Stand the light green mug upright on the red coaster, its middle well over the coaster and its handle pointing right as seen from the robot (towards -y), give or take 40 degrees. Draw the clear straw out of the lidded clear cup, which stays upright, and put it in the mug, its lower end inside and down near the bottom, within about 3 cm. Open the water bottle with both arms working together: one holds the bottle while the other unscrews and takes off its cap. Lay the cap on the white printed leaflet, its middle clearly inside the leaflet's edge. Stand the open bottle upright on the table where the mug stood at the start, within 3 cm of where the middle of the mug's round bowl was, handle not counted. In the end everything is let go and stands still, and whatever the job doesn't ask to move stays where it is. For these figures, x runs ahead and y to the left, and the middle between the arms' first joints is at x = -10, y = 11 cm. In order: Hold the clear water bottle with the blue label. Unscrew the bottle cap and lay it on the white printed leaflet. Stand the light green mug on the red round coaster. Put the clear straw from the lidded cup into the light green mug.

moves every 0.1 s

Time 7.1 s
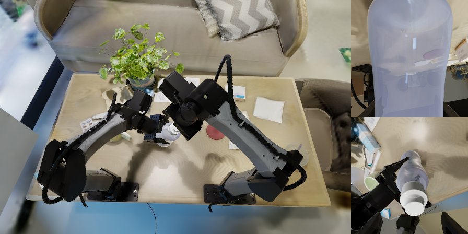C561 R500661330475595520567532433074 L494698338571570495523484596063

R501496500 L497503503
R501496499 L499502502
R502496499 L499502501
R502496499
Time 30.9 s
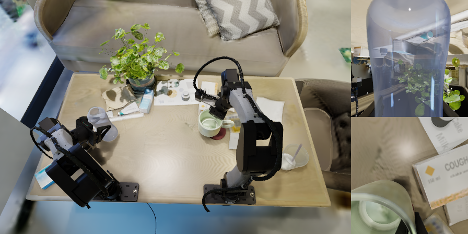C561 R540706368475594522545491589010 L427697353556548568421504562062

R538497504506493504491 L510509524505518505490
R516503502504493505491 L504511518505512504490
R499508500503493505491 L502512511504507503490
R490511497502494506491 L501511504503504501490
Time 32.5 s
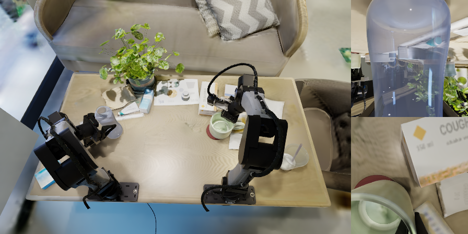C561 R550712368474594523541489590010 L430703358564547561431500572062

R489505493499498505491 L500502498
R489505493499498505491 L500502498
R489498494499499505491 L500502499
R488491495498499505491 L500502499
R486490496500499505491 L500502498
R483489498501498504491 L500502499
R484492499501498504491 L500502499
R484495498501498505491 L500502499
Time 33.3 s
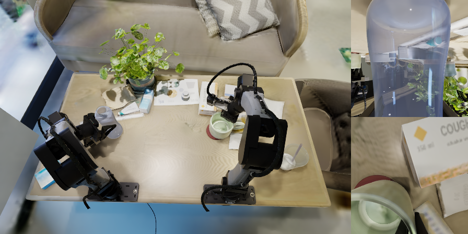C561 R550712368474594523541489591010 L430703358564547561431500572062

R484499496500499505491 L500502499
R484502494499499505491 L500502499
R484502494499499505491 L500502499
R484502494499499506491
R485502494499499506491
R484502494499499506491
R484502494499499506491
R484502494499499505491
R484502494499499505491
R484502494499499506491
R484493491497500506491
R484484489496500506491
R482479492498500506491
R479474496500499505491
R481475502503499505491
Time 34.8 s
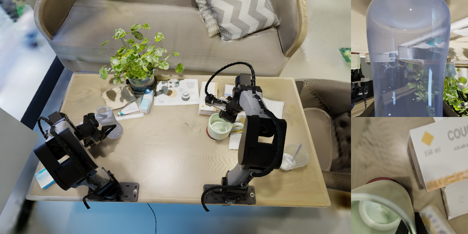C561 R547711367473594520540492591010 L430703358564547561431500572062

R485476506506499505491
R489484504505500505491
R490490502504500505491
R489495500504500505491
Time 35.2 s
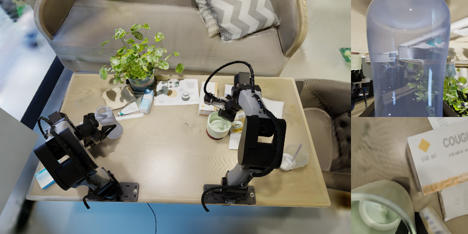C561 R547711369474594522540490591010 L430703358564547561431500572062

R489500498502500505491
R489503493500500505491
R489502493499500505491
R489501493499500505491
R489501493499500505491
R489501493499500505491
R489501493499500505491
R489501493499500505491
R489501493499500505491
R489501493499500505491
R489501493499500505491
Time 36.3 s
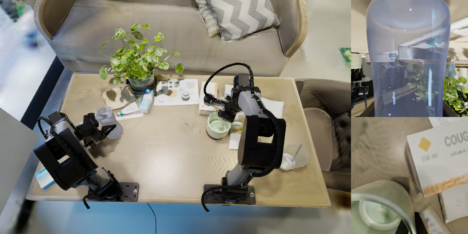C561 R547712369474594523540489591010 L430703358564547561431500572062

R493500496499500503535 L501501499499500499531
R498500499500500501535 L501501499499500499531
R498499498500500501525 L501500499500500499526
R497499497 L499493503504500500500
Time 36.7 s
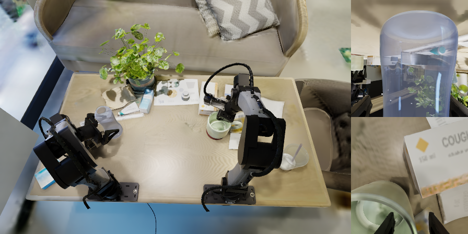C561 R547712369474594524540488591044 L430706356564550559431504572092

R503486487495502501500 L500483489503503498500
R510474478491504500500 L502477472500506495500
R522459488496516496500 L492470469501505496500
R532449500504527492500 L483469472502503497500
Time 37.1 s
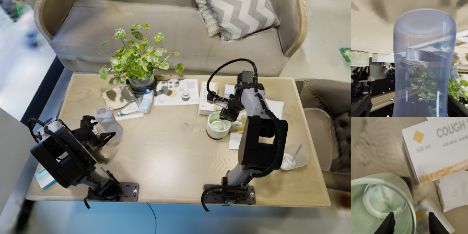C561 R551707368477595522546490588044 L427702350566549557432506573092

R534451488509539489500 L479471474503499498500
R533458472510548489500 L478473474504496500500
R536469453511554491500 L479477476504493501500
R540479445512558493500 L480481478504491503500
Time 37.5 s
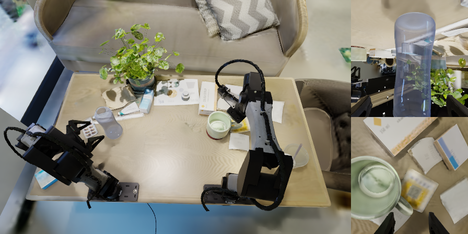C561 R560694360501592539576474559044 L418696343561548563427504568092

R545483444516558495500 L487486486503494503500
R548482446520557495500 L494489493503497502500
R548480450525554497500 L499490498503500502500
R546478454528551499500 L499491500
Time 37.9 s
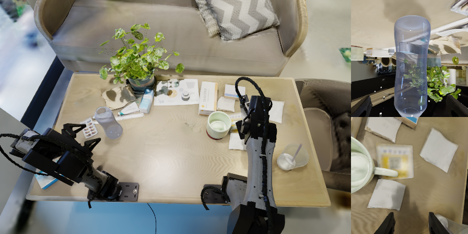C561 R573689342530582548593463506044 L416695340559547566424503565092

R547477460534547501505 L498492501
R548474465538544501505 L498492501
R554475462539544498500 L498493501
R557476460538544496500 L498494501
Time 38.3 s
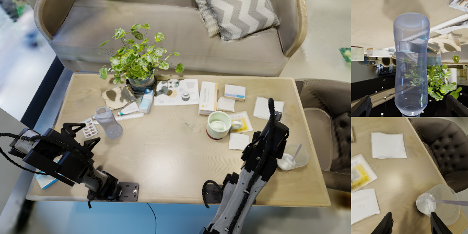C561 R590683326559563550578468447048 L416693340558548566425501566092

R548486461529538495500 L499497501
R537494466522531496500 L499498501
R519495485515516497500
R508493497511506497500
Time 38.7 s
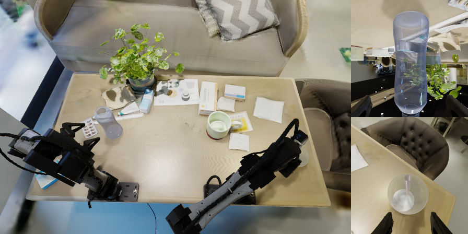C561 R602684313576555535554477419048 L416693340558547566424501565092

R502489504508500496500
R500489505507499496500
R500491504506499496500
R500491504506500496500
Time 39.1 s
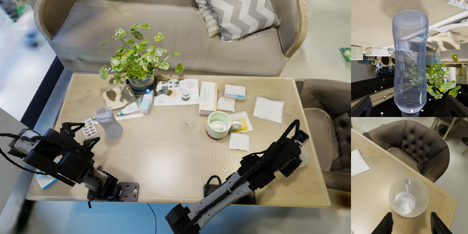C561 R602683314577552537554479418048 L416692340558547567424501565092

R500493503504500497500
R500497502
hold
hold
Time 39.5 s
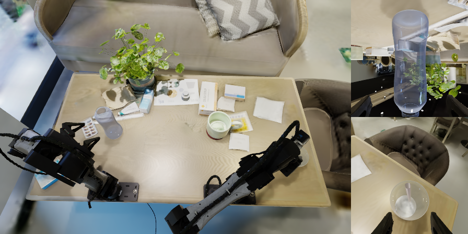C561 R602681314578550539553481418048 L416692340558547567424501565092

hold
hold
hold
R512494508503499495495
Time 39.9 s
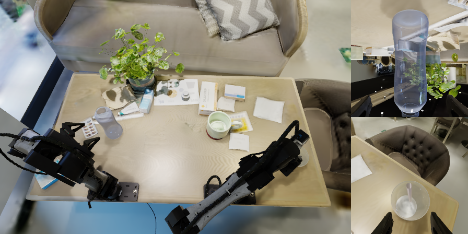C561 R602681315578549539554481418047 L416692340558547567424501565092

R523488518506498490495
R530500520504499492495
R531512520501499496495
R526517515499499500495
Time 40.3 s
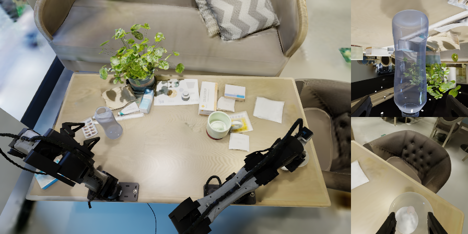C561 R609685319579547540553481418040 L416692340558547567424501565092

R522516512498499501495
R516511508499499500495
R511510505498499501495
R506506503499499500495
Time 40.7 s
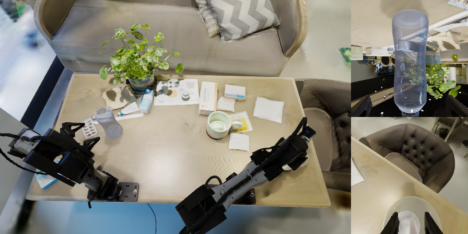C561 R614690322578550539554481418033 L416692340558547567424501565092

R504501502499499500495
R503500501500499499495
R502501500499499500495
R502501500499499500495
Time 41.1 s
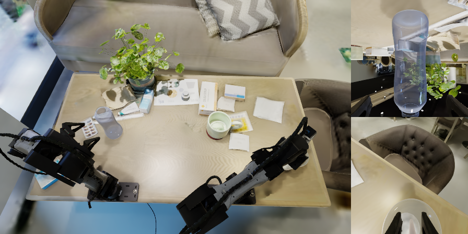C561 R614690322578549539553480418025 L416692340558547567424501565092

R501502500499499501495
R501502500499499500495
R500501500499499500495
R500500500500499500495
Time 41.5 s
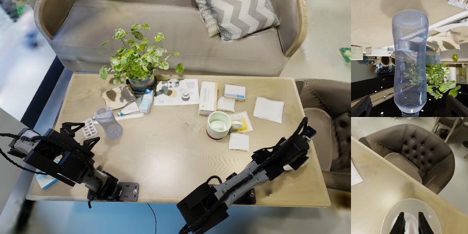C561 R615690322578550539554480418018 L416692340558547567424501565092

R500500500500500500495
R500500500500500500495
R500500500500500500495
R500500500500500500495
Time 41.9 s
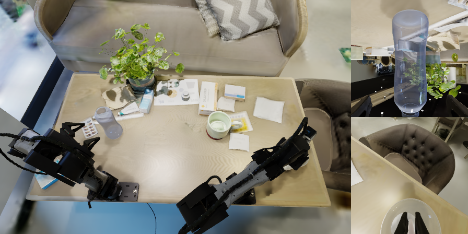C561 R615690322577550539554480419010 L416692340558547567424501565092

R500500500500500500495
R500500500500500500495
R500500500500500500495
R500500500500500500495
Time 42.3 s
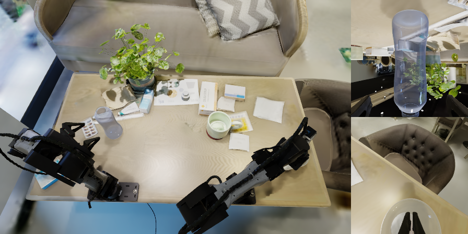C561 R615690322577550539554480419005 L416692340558547567424501565092

hold
R500500500500500500508
hold
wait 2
R493496496497502504500
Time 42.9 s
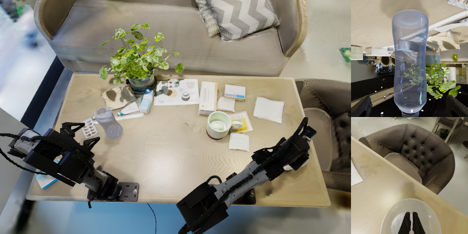C561 R615690322577550539554480419005 L416692340558547567424501565092

R487492491494503508500
R485477491494504507500
R485464494496504504500
R486459495498503503500
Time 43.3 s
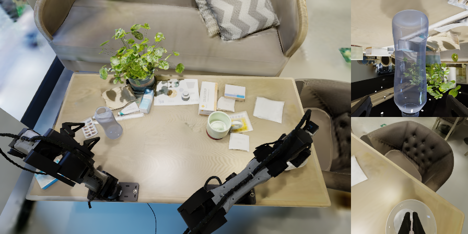C561 R612682322576553538555479419005 L416692340558547567424501565092

R487458494498504502500
R487459493498504502500
R486461494497504503500
R483465497499502507500
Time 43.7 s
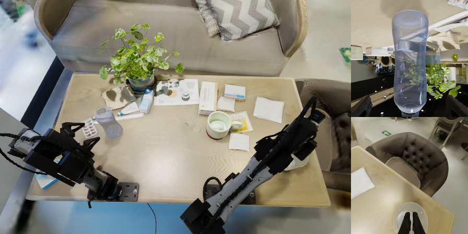C561 R608666323577551539555479419005 L416692340558547567424501565092

R479468500501501510500
R476474500507504515500
R475478499512508519500
R465485509519508524500
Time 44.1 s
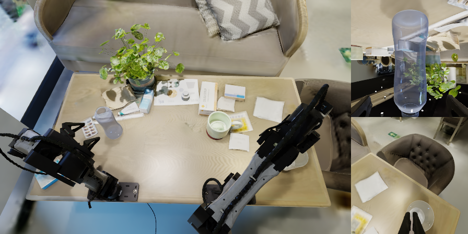C561 R602655326571555544556494417005 L416692340558547567424501565092

R455490522524505528500
R439501538527498534500
R431508546528495538500
R428522546523491542500
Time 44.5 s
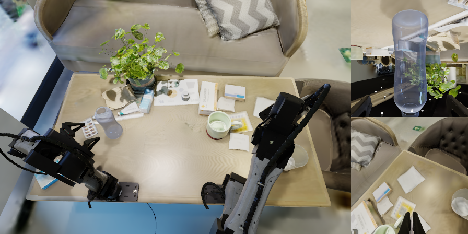C561 R583655340548558565560532427005 L416692340558547567424501565092

R428535543519489544500
R455545527513497537500
R478544516510504528500
R491535510509506518500
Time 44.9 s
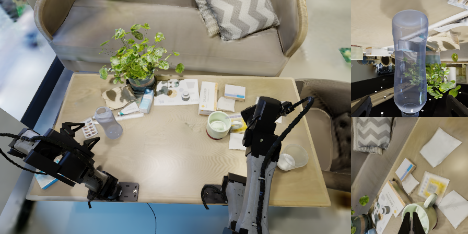C561 R569672349523564573549558434005 L416692340558547567424501565092

R493529511509505510500
R491528510507503505500
R489530509505502503500
R490530506503501502500
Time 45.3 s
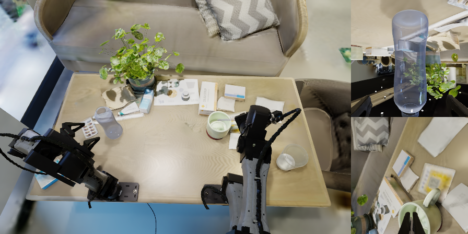C561 R565686351518564574544563435005 L416692340558547567424501565092

R492530504501501501500
R495523501500502500500
R496517500500501499500
R500507500
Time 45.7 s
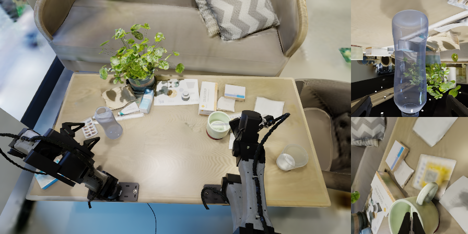C561 R563695351516566573544562435005 L416692340558547567424501565092

R503502500
R503499500
R503499500
R503500499
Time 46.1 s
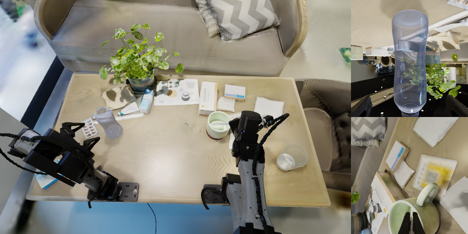C561 R563695351516565574544563435005 L416692340558547567424501565092

R502500499
R502501498
hold
hold
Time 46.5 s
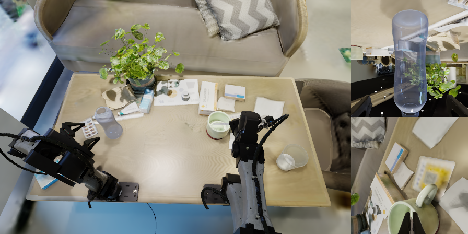C561 R563695351518565574543562435005 L416692340558547567424501565092

hold
hold
hold
hold
R499500500499500500529
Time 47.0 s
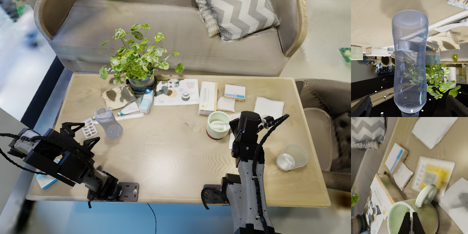C561 R563695351519565574543562435011 L416692340558547567424501565092

R499500500499500500529
R500500500499500500517
hold
hold
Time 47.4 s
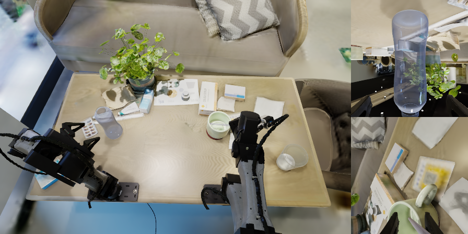C561 R563695351518565574543562435034 L416692340558547567424501565092

hold
R499501480493501501506
R498501460488503501506
R496485456491502500509
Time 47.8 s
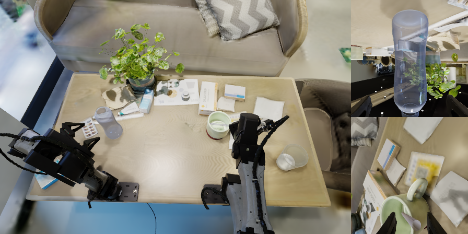C561 R562696345518570569542558430041 L416692340558547567424501565092

R495470460497502500507
R495459474503500500508
R494457483506499500500
R496471490504499500500
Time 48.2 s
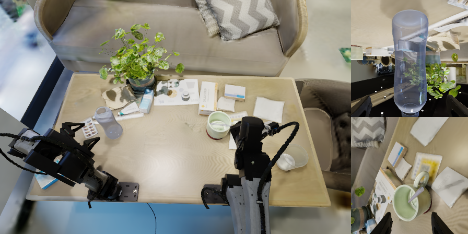C561 R560682338518566573543562434050 L416692340558547567424501565092

R498485494
R500497495
R500499496
R501497498
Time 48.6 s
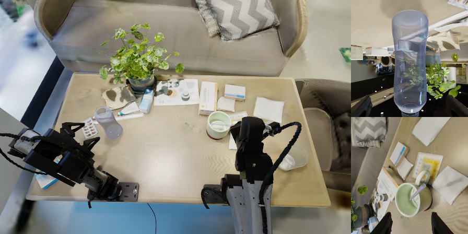C561 R560681337518566573543561434050 L416692340558547567424501565092

R500496499
R500496500
R500496500
R500496500
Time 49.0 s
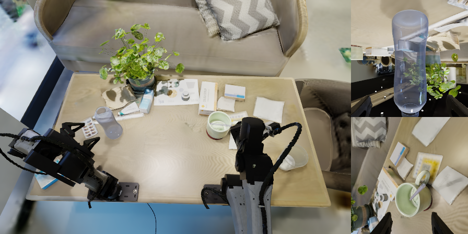C561 R560680337518566573543562434050 L416692340558547567424501565092

R500497500
hold
hold
hold
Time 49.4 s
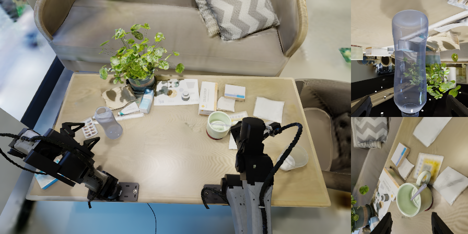C561 R560680337518565574543562435050 L416692340558547567424501565092

hold
hold
hold
hold
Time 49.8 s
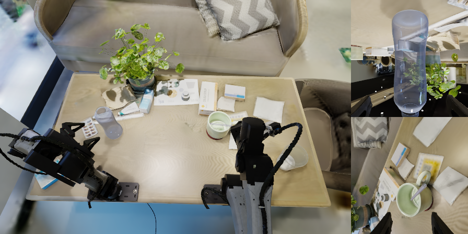C561 R560680337518565574543562435050 L416692340558547567424501565092

hold
hold
hold
hold
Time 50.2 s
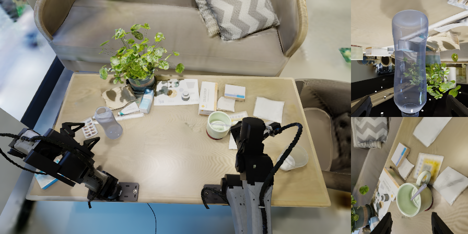C561 R560680337518565574543562435050 L416692340558547567424501565092

hold
hold
hold
